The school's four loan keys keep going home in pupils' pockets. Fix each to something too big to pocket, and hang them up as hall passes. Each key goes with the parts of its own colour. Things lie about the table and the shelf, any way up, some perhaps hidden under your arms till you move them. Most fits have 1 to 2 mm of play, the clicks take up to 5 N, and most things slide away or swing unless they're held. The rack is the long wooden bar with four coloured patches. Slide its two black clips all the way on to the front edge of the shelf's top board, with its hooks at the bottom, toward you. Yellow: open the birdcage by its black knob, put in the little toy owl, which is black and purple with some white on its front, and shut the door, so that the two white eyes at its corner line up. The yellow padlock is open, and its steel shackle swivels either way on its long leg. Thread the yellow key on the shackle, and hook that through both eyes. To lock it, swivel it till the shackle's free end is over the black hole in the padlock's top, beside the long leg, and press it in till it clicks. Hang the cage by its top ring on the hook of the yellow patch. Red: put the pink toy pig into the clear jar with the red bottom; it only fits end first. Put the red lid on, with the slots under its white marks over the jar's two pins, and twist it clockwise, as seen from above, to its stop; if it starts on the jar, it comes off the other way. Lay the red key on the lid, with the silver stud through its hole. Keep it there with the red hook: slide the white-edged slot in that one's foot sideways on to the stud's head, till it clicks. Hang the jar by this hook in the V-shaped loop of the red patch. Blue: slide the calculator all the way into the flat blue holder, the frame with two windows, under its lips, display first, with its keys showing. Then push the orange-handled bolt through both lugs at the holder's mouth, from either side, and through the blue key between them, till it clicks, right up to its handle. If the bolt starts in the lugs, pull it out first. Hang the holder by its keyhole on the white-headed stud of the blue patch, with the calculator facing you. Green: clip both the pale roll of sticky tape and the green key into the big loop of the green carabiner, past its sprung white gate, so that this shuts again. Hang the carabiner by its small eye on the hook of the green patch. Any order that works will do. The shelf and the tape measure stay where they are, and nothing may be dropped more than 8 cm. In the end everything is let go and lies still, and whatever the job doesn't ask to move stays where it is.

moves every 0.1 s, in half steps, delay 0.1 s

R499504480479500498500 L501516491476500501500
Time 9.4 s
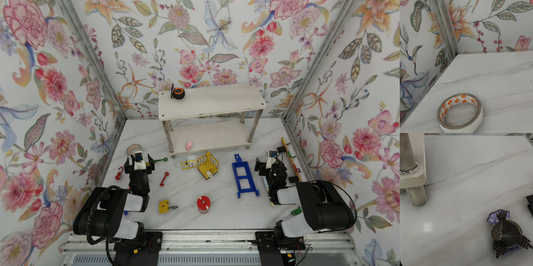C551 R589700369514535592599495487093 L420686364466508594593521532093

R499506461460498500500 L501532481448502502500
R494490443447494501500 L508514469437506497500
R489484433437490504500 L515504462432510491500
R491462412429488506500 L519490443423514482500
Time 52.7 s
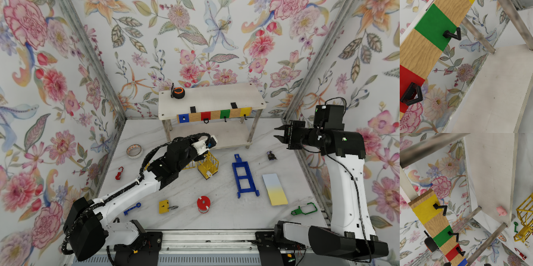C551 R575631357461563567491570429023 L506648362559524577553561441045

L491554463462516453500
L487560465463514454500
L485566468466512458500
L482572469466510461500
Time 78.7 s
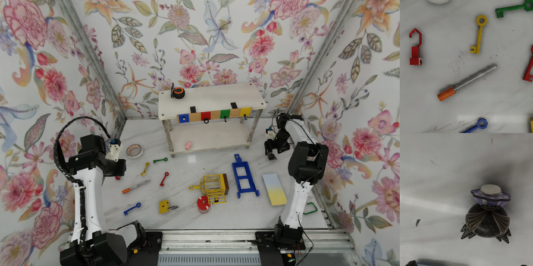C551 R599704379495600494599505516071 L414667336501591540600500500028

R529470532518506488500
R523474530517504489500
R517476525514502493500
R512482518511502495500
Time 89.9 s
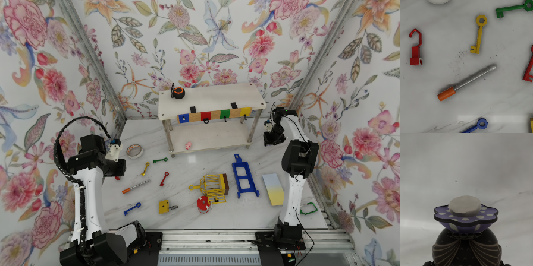C551 R600705395501600504599499511049 L414667336501591540600500500028

R493312524551476495490
R489310519552476494490
R483318511550476493490
R479322506550476493490
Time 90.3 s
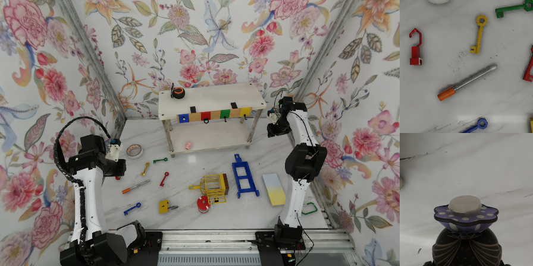C551 R600684398502597522598493519049 L414667336501591540600500500028

R476336503546478492490
R472342503545478494490
R469356499542480494490
R467366492539480495490
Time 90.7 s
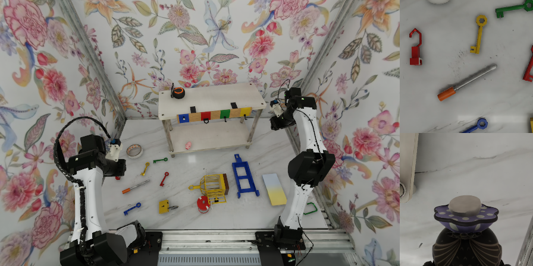C551 R598666398503593538596487526049 L414667336501591540600500500028

R466368490538482494490
R466368490539482495490
R464366488539482495490
R462366485539482495490
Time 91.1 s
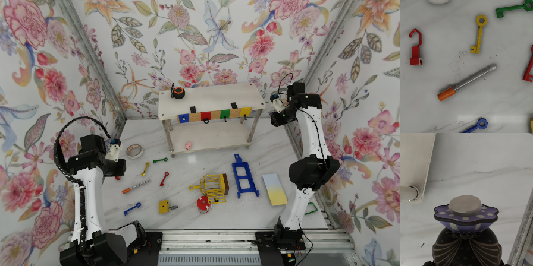C551 R594655396502588547593482530049 L414667336501591540600500500028

R459366482541482496490
R456368480541482496490
R451370477540482498490
R447374479542482499490
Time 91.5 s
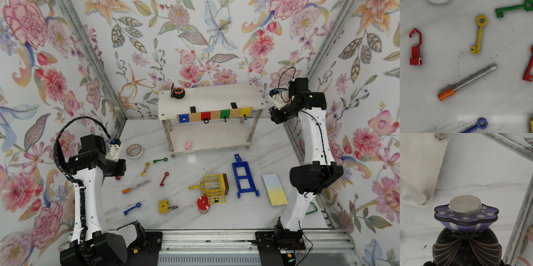C551 R589644394501583555591476534049 L414667336501591540600500500028

R441380480539480499490
R437384480538480501490
R424390481538476504490
R408390480540472505490
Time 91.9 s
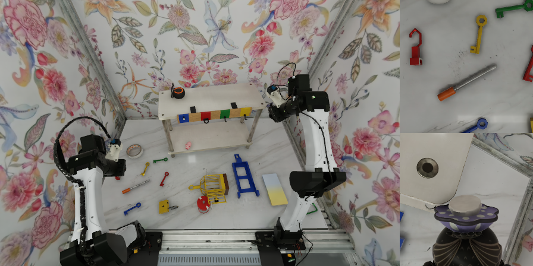C551 R584636390499580561589472537049 L414667336501591540600500500028

R388394481539466507490
R383406480536466507490
R398428480528468504490
R408438480525470502490
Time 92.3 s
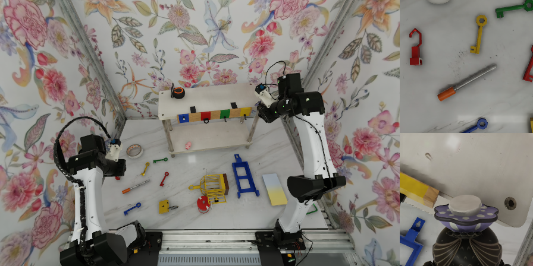C551 R567630387488576564582471549049 L414667336501591540600500500028

R416452478521472502490
R420460476517472499490
R427468473514474500490
R431472474513474499490
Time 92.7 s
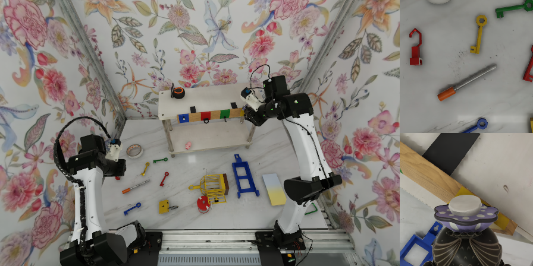C551 R553631383481577561574471561049 L414667336501591540600500500028

R438484471509474497490
R439486469509474497490
R443492467507474493490
R446490466507476493490
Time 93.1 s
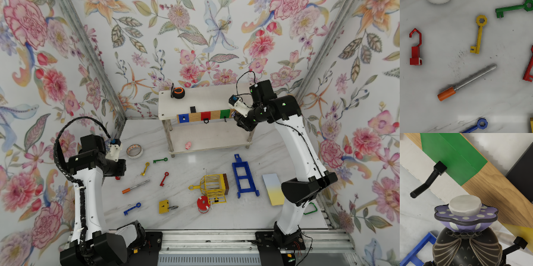C551 R543637379476581554564471571049 L414667336501591540600500500028

R450492467507476493490
R456504466504478491490
R460512466502478489490
R463518466501478488490
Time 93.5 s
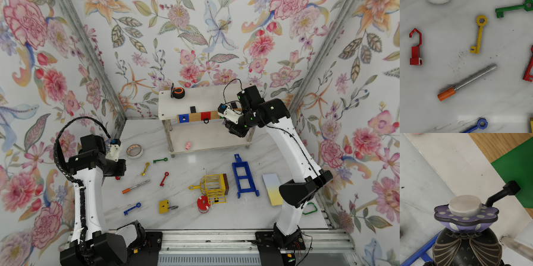C551 R534643373475585547553472580049 L414667336501591540600500500028

R466518468499478487490
R469518470499480487490
R467534463495476482490
R464558457489474476490
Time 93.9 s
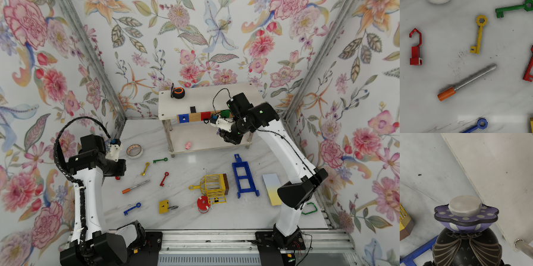C551 R528650367477589538542473587049 L414667336501591540600500500028

R461580447483470472490
R461594443481468468490
R469594438481468468490
R474588437481468468490
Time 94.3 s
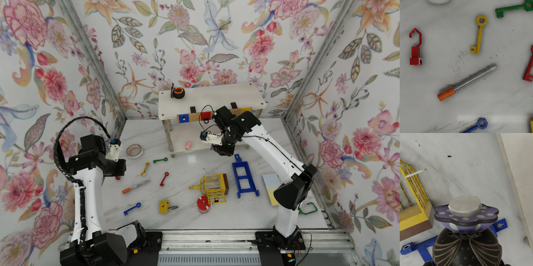C551 R522665357488596523525480595049 L414667336501591540600500500028

R483572443484470473490
R488562449486472474490
R495556449488474475490
R498554448488474475490
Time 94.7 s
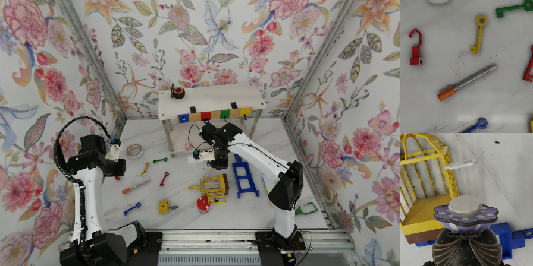C551 R519679347501599511508489599049 L414667336501591540600500500028

R502554443486474474490
R503554445486474474490
R504534462491480482490
R506514480495488489490
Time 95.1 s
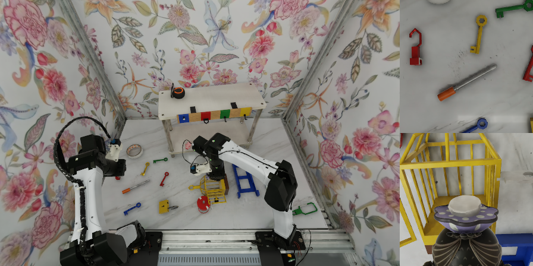C551 R518689337513599503496498600049 L414667336501591540600500500028

R505496496499494497490
R506492499
R506492499
R506492499
R506492499
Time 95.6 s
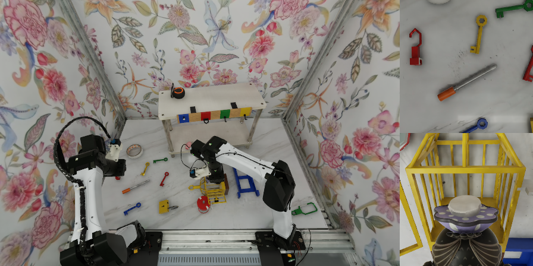C551 R518691336515599502493499600049 L414667336501591540600500500028

R506492499
R504494498
R503494499
R501494498
